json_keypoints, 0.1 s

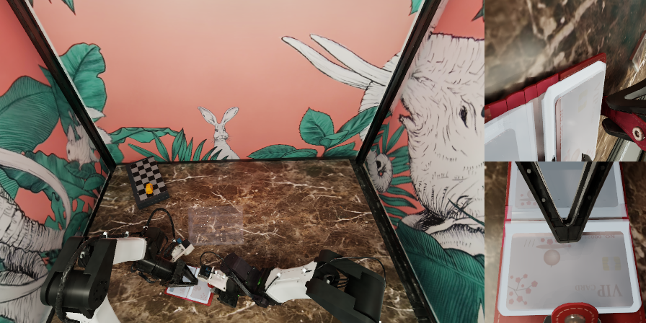R 186 77 22, 19 67 -72, 96 -27 1, 21. L 203 149 22, -18 -77 -61, -13 -60 79, 16. Camera -91 -18 893, 69 0 -73, -2 -100 -2
{"right": {"points": [162.5, -3.7, 107.8, 165.8, 82.1, 21.5, 205.5, 70.9, 21.7]}, "left": {"points": [224.5, 241.6, 94.7, 200.9, 138.3, 35.7, 205.4, 159.5, 7.5]}}

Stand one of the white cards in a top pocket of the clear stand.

{"right": {"points": [162.4, -3.8, 107.7, 170.8, 80.7, 21.6, 200.4, 72.4, 21.7]}, "left": {"points": [224.8, 241.8, 97.8, 200.6, 137.7, 40.5, 205.1, 158.7, 11.7]}}
